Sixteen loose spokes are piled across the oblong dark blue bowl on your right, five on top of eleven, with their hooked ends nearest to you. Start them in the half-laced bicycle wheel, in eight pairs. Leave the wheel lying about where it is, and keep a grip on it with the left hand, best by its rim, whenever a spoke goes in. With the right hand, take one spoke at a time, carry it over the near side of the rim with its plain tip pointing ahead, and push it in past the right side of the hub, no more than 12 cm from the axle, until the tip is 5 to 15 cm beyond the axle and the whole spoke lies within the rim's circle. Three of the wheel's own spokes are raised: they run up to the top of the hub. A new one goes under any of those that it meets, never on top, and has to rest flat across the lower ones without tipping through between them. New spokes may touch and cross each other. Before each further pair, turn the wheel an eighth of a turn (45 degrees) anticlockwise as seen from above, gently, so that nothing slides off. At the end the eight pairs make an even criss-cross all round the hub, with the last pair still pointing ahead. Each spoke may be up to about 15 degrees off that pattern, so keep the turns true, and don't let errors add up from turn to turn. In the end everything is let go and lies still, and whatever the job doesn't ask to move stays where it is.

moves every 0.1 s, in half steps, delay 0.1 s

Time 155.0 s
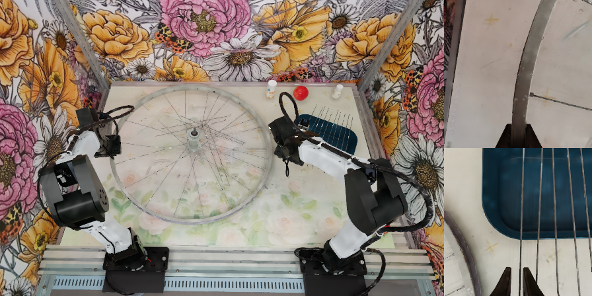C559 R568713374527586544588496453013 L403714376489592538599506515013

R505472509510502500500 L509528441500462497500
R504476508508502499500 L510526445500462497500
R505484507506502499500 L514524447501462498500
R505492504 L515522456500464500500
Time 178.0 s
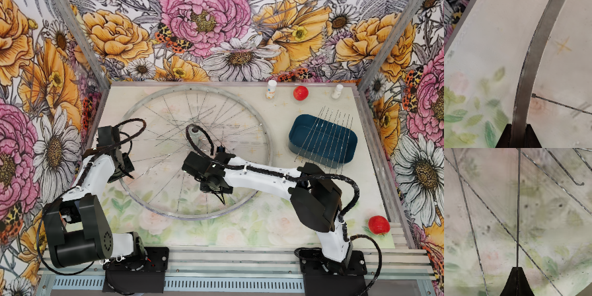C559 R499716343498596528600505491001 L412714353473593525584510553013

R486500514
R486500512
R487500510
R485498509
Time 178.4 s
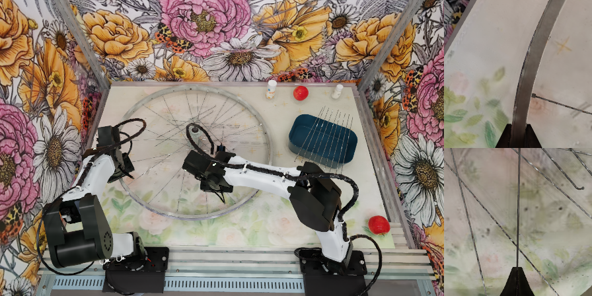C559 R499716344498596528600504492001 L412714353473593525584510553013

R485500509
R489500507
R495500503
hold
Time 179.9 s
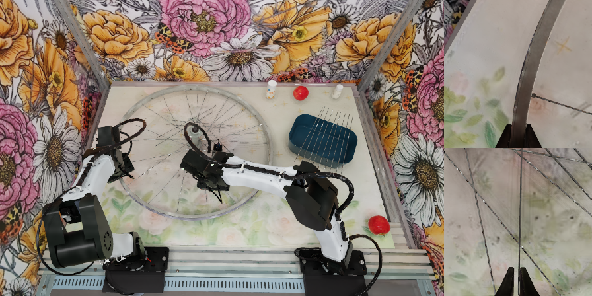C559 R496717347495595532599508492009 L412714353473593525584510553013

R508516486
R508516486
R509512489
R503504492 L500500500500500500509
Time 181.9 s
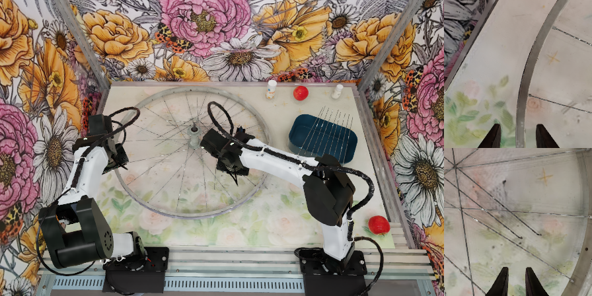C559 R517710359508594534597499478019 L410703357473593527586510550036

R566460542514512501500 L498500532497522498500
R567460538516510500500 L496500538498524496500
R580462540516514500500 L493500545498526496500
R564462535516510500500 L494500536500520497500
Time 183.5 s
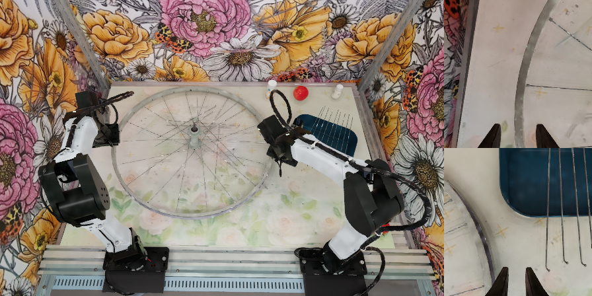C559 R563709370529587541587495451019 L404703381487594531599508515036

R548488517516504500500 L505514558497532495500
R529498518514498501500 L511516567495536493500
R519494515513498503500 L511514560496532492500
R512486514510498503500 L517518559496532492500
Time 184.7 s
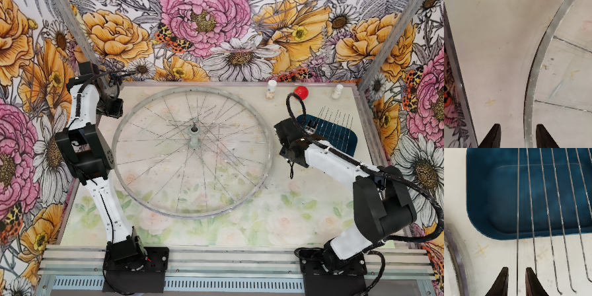C559 R572710371531583546585497448019 L404705413502594533597507476036

L533526516492522491500
L533524513492520491500
L532524518495518491500
L531524512495516491500
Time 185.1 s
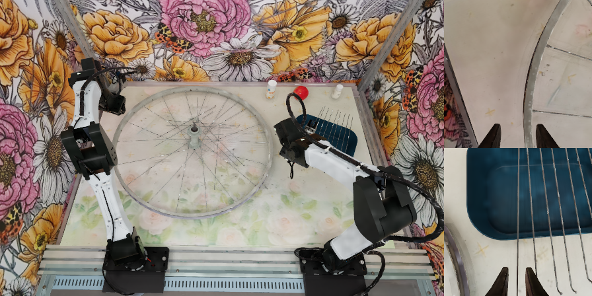C559 R572710372531583546585497448019 L405706417504595532595506469036

L533526510492516491500
L530524513493516492500
L530524516493516492500
L532526508492516491500
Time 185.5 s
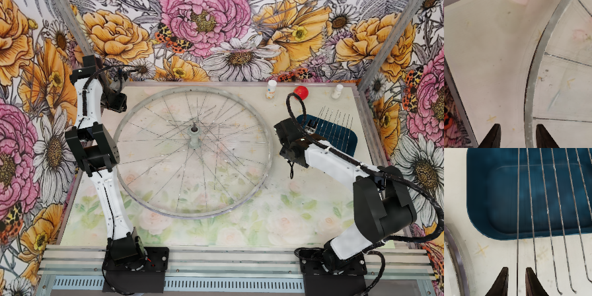C559 R572710372531583546585497448019 L406706419506595532594506466036

L529526505492514491500
L528526499492512491500
L528526497492510491500
L527526495493510492500
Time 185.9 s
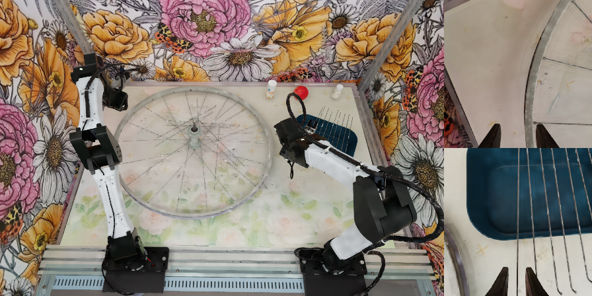C559 R572710372531583546585497448019 L407706421507595531593505463036

L527526498495508491500
L526526500496508492500
L524524501496508492500
L522522502497508495500
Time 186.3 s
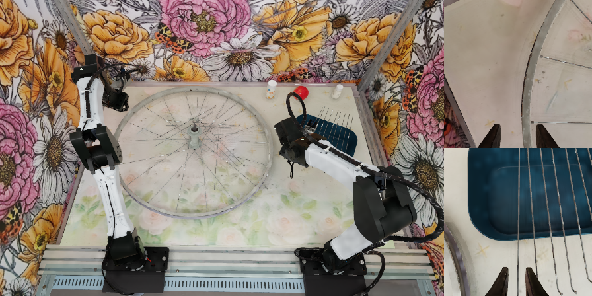C559 R572710372530583546585498448019 L408707420509595529592503462036

L513512503498506496500
L506508502
hold
L496496499
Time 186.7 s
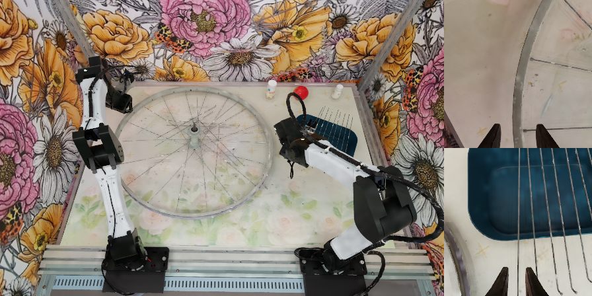C559 R572710372530583546585498448019 L411710421512595527591500459036

L496494499
L497496500
hold
L500504497
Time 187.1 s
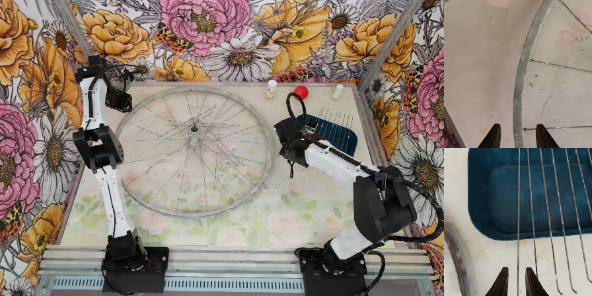C559 R572710372530583546585498448019 L411708421512595528591501458036

L498504499
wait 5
R498506499 L497506500
R498510499 L496514502
R498516499 L497526500
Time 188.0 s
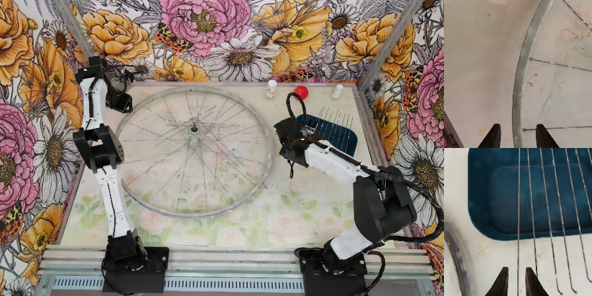C559 R572709372530583546585498448019 L411710421512596527591500458036

R501520498 L497528500
R501526496 L496520502
R503532492 L493498509512500504500
R506536489 L492480514516500505500
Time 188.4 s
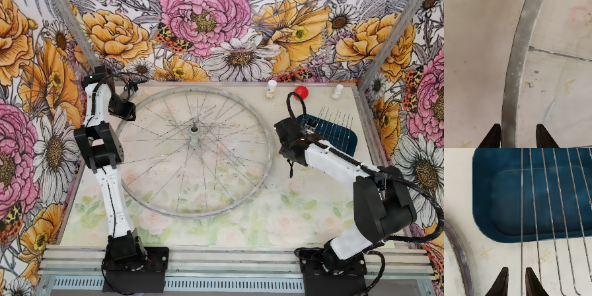C559 R572709373530583548585500448019 L411721418514597520591495459036

R506538489494498498500 L490470515518500506500
R506536489494498498500 L490464515518500506495
R506536489 L492466514516500505495
R504532488494498498500 L491466511513500506492
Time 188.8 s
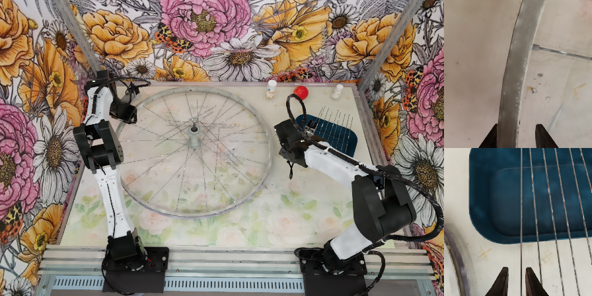C559 R572711373530582548585500448019 L411725418514597521591496459033

R503530487494498498500 L491464508512500504492
R503528487494498498500 L492460507512500504492
R503526487494498498500 L493458505512500504492
R503526487492498497500 L493458502509500505492
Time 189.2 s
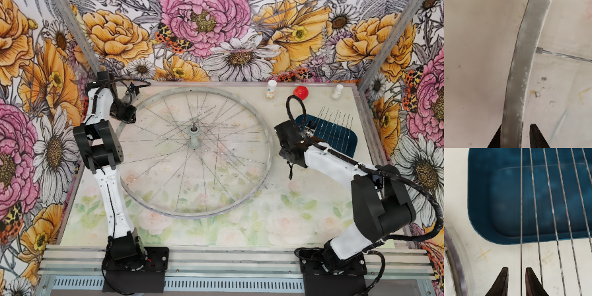C559 R572712373529582549585500448019 L411726419513596523591498459022

R503526487492498497500 L496458499508500503493
R503522490494498498500 L498458499506500502500
R502514491 L500462497506500502500
R500504497 L500474497
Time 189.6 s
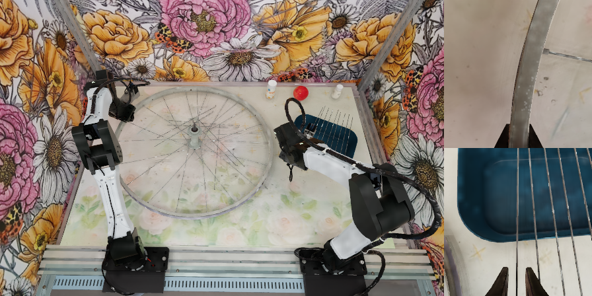C559 R573715371530583546585498448019 L410723420512596526591500459014

L501490498
hold
R497500500499500502495 L499508502500500500495
R497500500499500502495 L499508502500500500495
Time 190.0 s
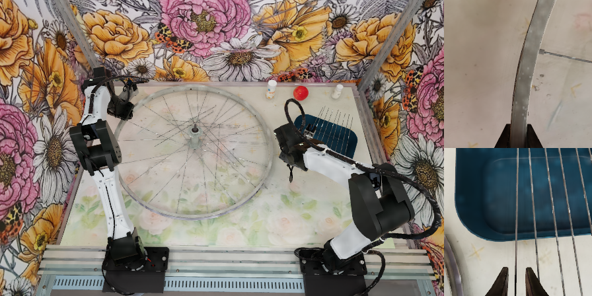C559 R573715371530583547586498448018 L410720419511595528591501459014

R497500500499500502493 L499508502498500499495
R497500500499500502494 L500506500498502499506
R498500499499500502495 L500506500
R500500500500500500495 L500506500
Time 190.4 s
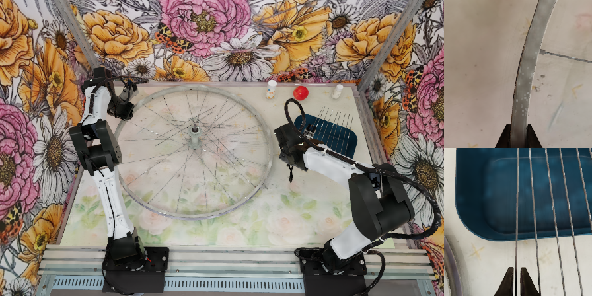C559 R573715371530583546586498449007 L410720420511595528591501459014

R500498500500500500495 L500506500
L500506500
L500506500
L501508498
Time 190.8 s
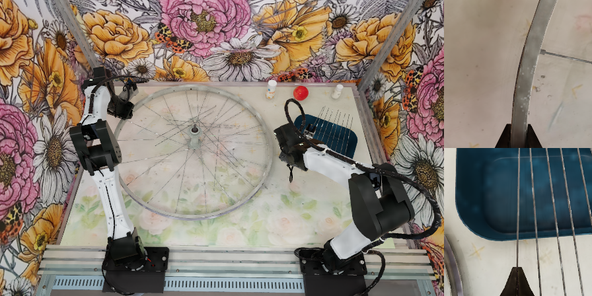C559 R573715371530583546586498449001 L410720420511595528591502459014

R500486500500500500506 L501510498
R500474500 L501508498
R491458488 L501508498
R485444480 L501506498
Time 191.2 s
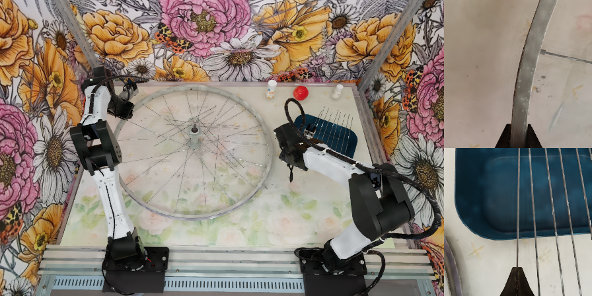C559 R573715371530584545586497449001 L410720420511595528591502459014

R485444478 L501504496
R481444475 L502504497
R484454475504504501500 L502502497
R487460477504504501500 L502502497
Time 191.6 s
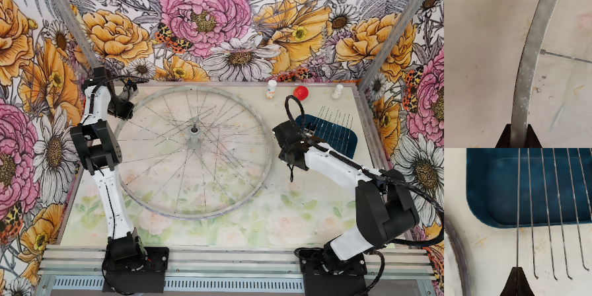C559 R571709368530585544586496450001 L410720420511595528591501458013

R491462483506504499500 L502502497
R494462485508504499500 L502502497
R494462488510504500500 L502502497
R495462491510504500500 L502502497
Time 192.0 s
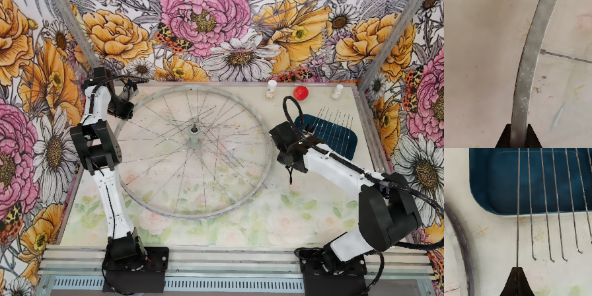C559 R569707364529585543586495450001 L410720420511595528591501458013

R496462492510504500500 L502502497
R497464495511504499500 L502502497
R498466499511504499500
R500470503511504499500
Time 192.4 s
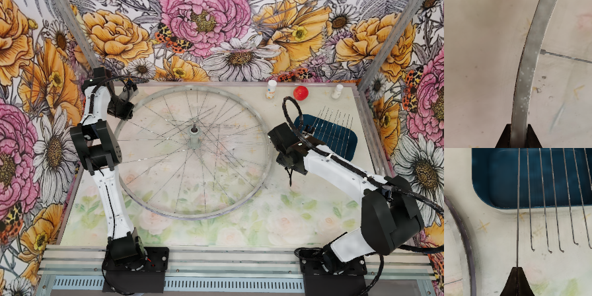C559 R568706362529586543586496450001 L410721420511595528591501458013

R502472504511504499500
R501472506510504500500
R501472506510504500500
R501474506508504499500
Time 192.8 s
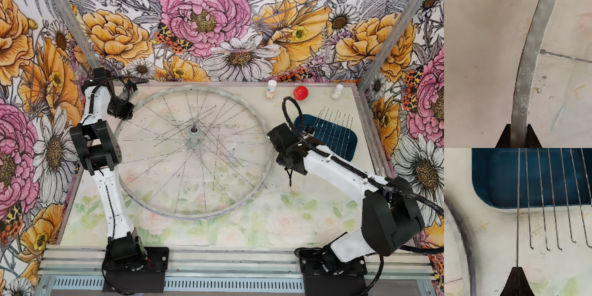C559 R568705362530585543586496449001 L410721420512595528591501458013

R502484504506502499500
R502496501
hold
hold
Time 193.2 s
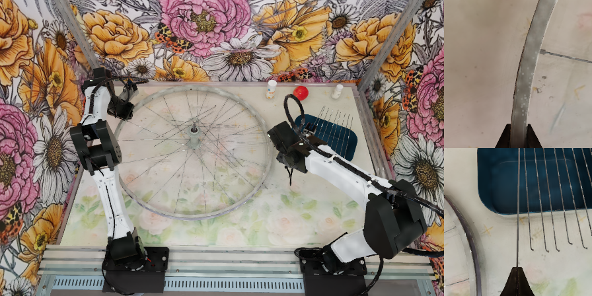C559 R568702363530583546585498448001 L410721420512595528591501458013

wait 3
R484504482499494502500
R466504466496488502500
R448506446495482503500
R444510433492480504500
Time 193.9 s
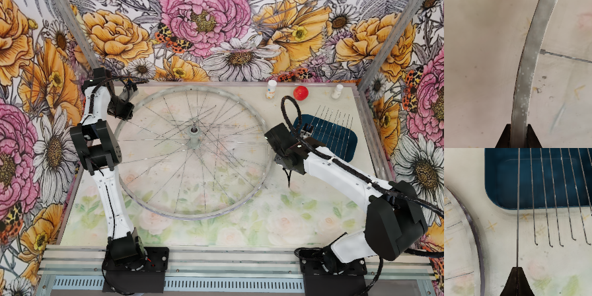C559 R564701361528583548588499452001 L410721420512595528591501458013

R444516426489480504500
R460516441489486504500
R459518442489486504500
R453518440488486506500
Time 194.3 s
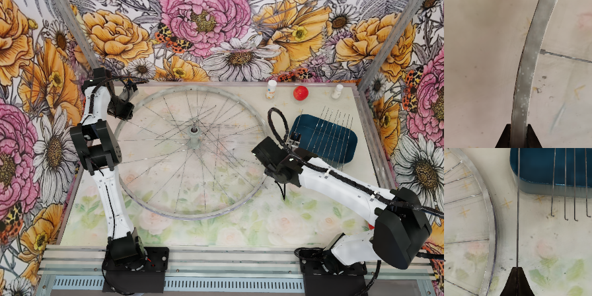C559 R554700352521584550593499462001 L410721420512595528591501458013

R440520430485482506500
R455518444486486504500
R456516445486486504500
R449514445488486506500
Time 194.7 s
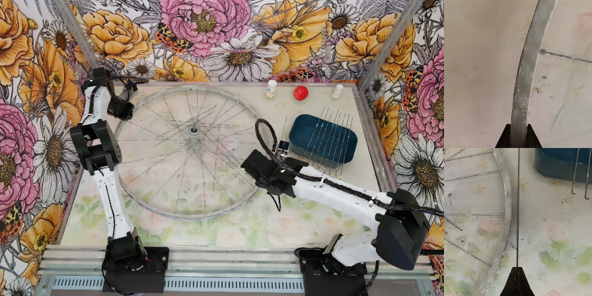C559 R545701345514586550596501472001 L410721420512595528591501458013

R435512437488482506500
R444510448488486506500
R443508453488488506500
R439508452486486504500
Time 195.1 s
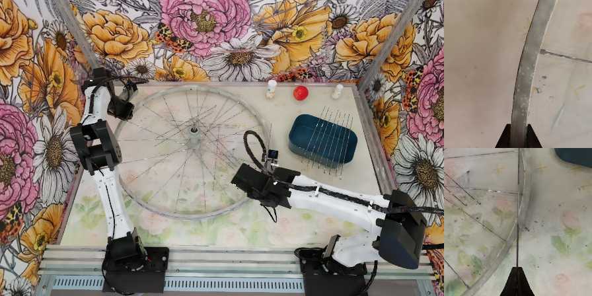C559 R536701336507587549598503481001 L410721420512595528591501458013

R429506444486484504500
R445508454488486503500
R448504456489490501500
R446504452488492499500
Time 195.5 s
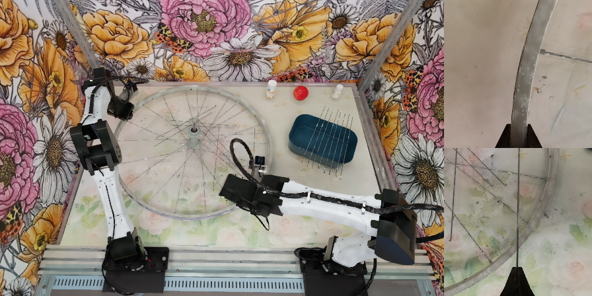C559 R526700330500588547599506489001 L410721420512595528591501458013

R431500446488490499500
R445502454488492499500
R449508455490498497500
R447514454489500494500
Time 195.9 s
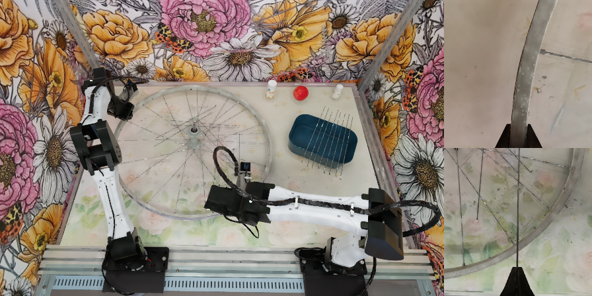C559 R516697323496589546600507495001 L410721420512595528591501458013

R434518448489500494500
R431530446489500494500
R437540448489504494500
R440548450489504494500
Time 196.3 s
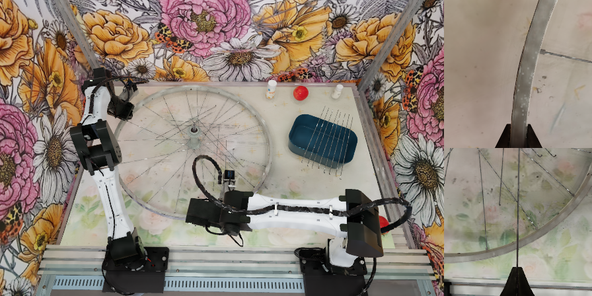C559 R504698317495589544600507497001 L410721420512595528591501458013

R458544459489504494500
R454534461491504495500
R445526460492504494500
R454520487494502495500
